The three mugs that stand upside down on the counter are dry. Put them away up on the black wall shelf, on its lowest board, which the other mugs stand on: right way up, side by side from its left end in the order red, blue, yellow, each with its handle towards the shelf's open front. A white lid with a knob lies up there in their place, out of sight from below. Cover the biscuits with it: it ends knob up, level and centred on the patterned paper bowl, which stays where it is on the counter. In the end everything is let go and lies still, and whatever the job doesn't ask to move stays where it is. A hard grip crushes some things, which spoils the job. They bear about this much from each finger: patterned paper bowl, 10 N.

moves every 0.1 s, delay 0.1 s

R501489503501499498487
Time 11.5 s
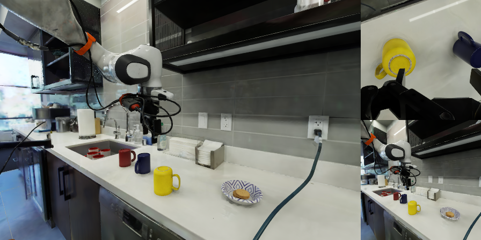C505 R464537397492597522443478579089e394445292

R503477506503499496487
R505458511505498492489
R505443513506497489500
R506427515508496485500
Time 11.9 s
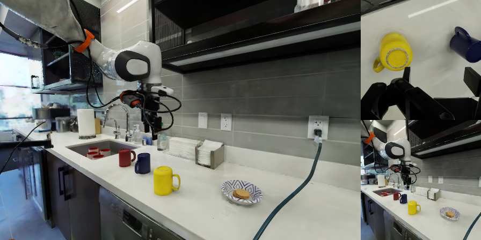C505 R465532400496597525441477577076e393445291

R505418515508496483500
R504412514509497482500
R504410513509497482500
R504410512510498483500
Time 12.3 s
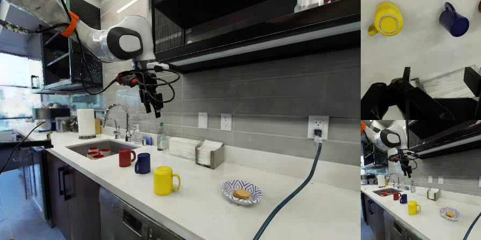C505 R467508406510593535434480572076e389446286

R504410511510498483500
R504411511510498483500
R505411512511498482500
R505411512511498482500
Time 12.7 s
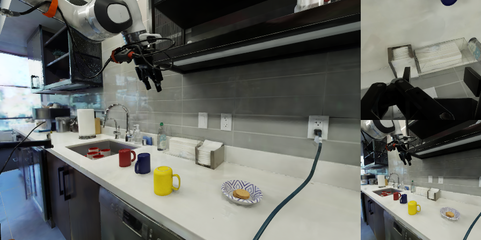C505 R468478410526584547428484567076e384448282

R505410513512498481500
R505410512512498481500
R504409512512497481500
R504410510512497482500
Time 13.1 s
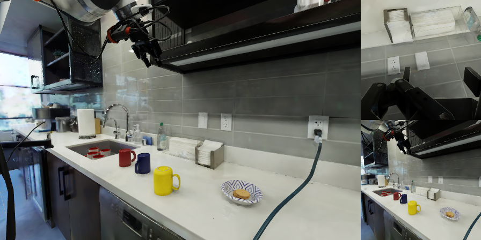C505 R468455413537573557424488564076e383448280

R504411510512497481500
R505416509511497482500
R504421509510498483500
R505430509509498485500
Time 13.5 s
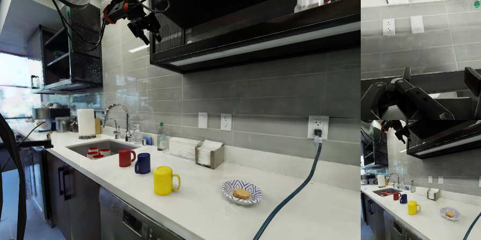C505 R467429415546558568421492561076e382448281

R506436509508498486500
R507445509507499487500
R507451508506499488500
R506460507504499490500
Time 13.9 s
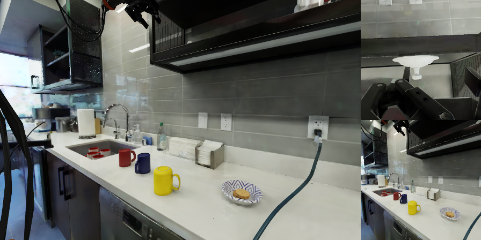C505 R467412417551545574419495558076e383448282

R506466506503500491500
R506477504502500493500
R506485504501500495500
R506491503500501496500
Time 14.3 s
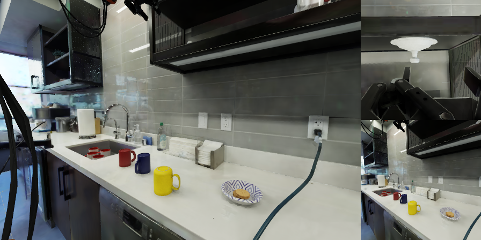C505 R467404418552539576418498558076e384447283

R506493502500501497500
R506494502500501497500
R506494502500501497500
R505495502
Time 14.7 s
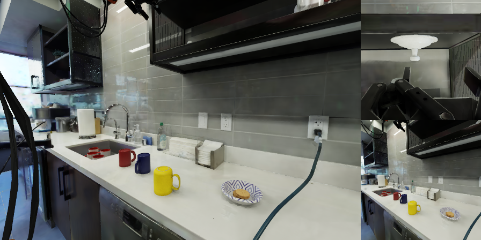C505 R468403418553538576418498558076e385447284

R503497501
R502498501
hold
hold
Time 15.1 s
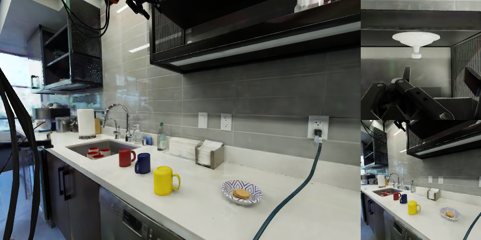C505 R469402419554537575419500558076e385447285

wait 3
R506502507
R513504514
R524507526
R533509536
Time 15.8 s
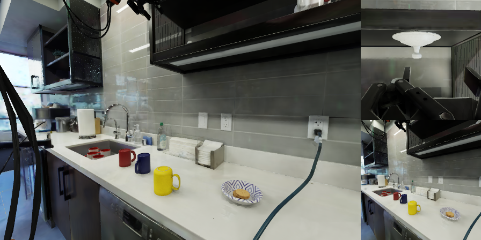C505 R470402420554537575419500558076e386446287

R543510547
R549511555
R553510560
R555509563
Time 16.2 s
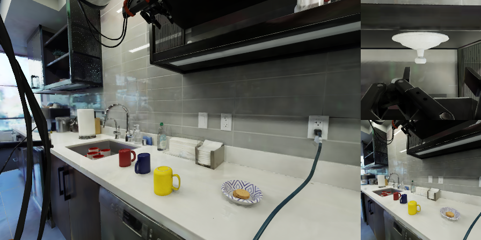C505 R482407432554538575419500559076e394445297

R554507563
R553506562
R545503556
R538500551
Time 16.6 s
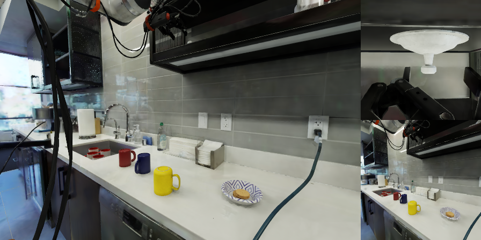C505 R500413450554539574419501559076e409446314

R528497543
R520495536
R513495529
R508496524
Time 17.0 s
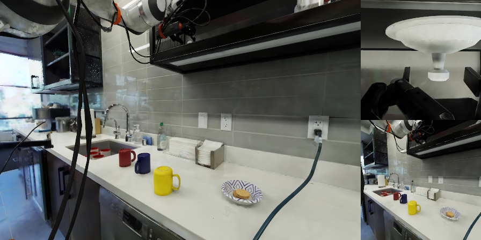C505 R508413460555537575419501559076e419451325

R503497520
R500499517
R496499513
R494500509
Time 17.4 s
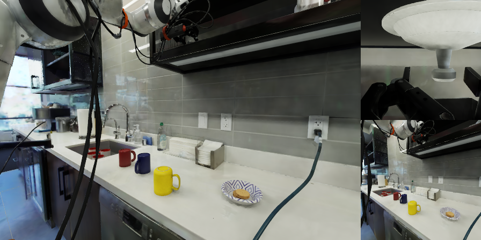C505 R512412464555536575419501559076e423454331

R492500507
R491501505
R491502504
R490502504
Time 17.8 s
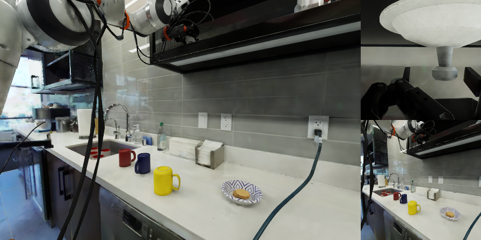C505 R512412465555536576419501558076e425455332

R492502503
R495501502
hold
hold
